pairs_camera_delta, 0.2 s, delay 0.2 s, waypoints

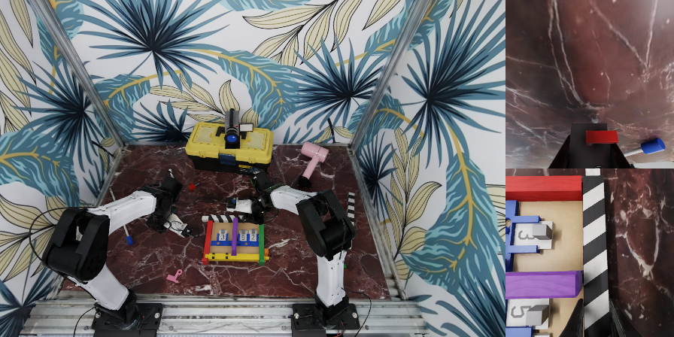R -36 193 953, -56 49 67, 1 -80 60, 22. L -338 207 921, -27 47 84, -43 72 -54, 30. Camera 898, 2 -62 -79

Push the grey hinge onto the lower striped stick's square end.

R: position x=+0 y=+1 z=+0 rotation rx=+0.4 ry=+0.1 rz=+0.2 grip=-12 | L: position x=+7 y=-11 z=-7 rotation rx=+1.0 ry=+6.2 rz=-21.4 grip=-11
